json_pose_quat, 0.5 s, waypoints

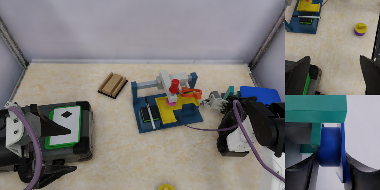R 465 -443 80, 83 -56 -1, 1 0 100, 34. L 189 166 281, 32 -89 -32, -95 -32 -3, 87. Camera 8 5 719, 61 -2 -79, -1 -100 2
{"right": {"position": [0.465, -0.443, 0.080], "rotation": [0.622, 0.627, 0.334, 0.329], "gripper": 0.034}, "left": {"position": [0.189, 0.166, 0.281], "rotation": [0.328, 0.655, -0.481, 0.482], "gripper": 0.087}}

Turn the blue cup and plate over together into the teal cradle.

{"right": {"position": [0.463, -0.443, 0.079], "rotation": [0.620, 0.628, 0.332, 0.332], "gripper": 0.064}}
